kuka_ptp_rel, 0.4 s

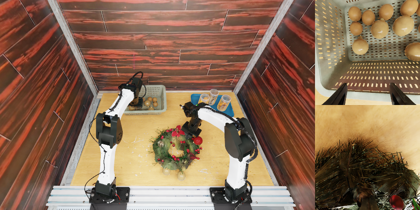R joints 25 113 85 -67 -14 63, 296 -121 67, -18 17 -97, -62 -79 -3, 0. L joints -14 128 120 -65 -13 -8, 497 221 134, 34 14 -93, -4 -99 -16, 66. Camera -126 55 892, 64 1 -77, 0 -100 -1

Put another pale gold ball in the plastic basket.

R: GRIP(0.6)
L: PTP_REL {A1 -4.18, A2 -8.72, A3 -12.33, A4 2.91, A5 0.07, A6 -2.66}
L: GRIP(65.8)
